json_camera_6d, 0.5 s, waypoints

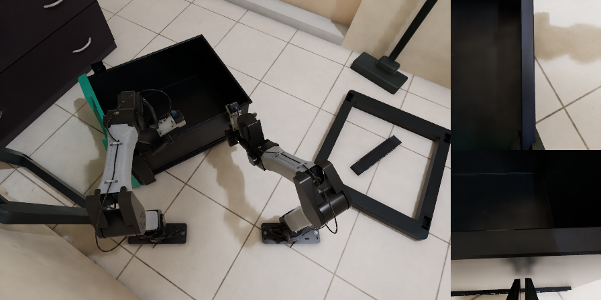R 19 -95 1009, -40 -45 80, 89 -41 21, 6. L -187 -31 914, 43 16 89, 49 78 -38, 10. Camera 994, 0 -46 -89
{"right": {"position": [0.019, -0.095, 1.009], "rotation": [-0.228, -0.794, -0.564, 0.890, -0.405, 0.210], "gripper": 0.006}, "left": {"position": [-0.187, -0.031, 0.914], "rotation": [0.758, -0.600, -0.254, 0.493, 0.783, -0.380], "gripper": 0.010}}

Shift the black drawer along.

{"right": {"position": [0.010, -0.150, 1.031], "rotation": [-0.298, -0.743, -0.599, 0.790, -0.544, 0.283], "gripper": 0.006}, "left": {"position": [-0.156, -0.037, 0.917], "rotation": [0.601, -0.784, -0.153, 0.716, 0.614, -0.331], "gripper": 0.000}}
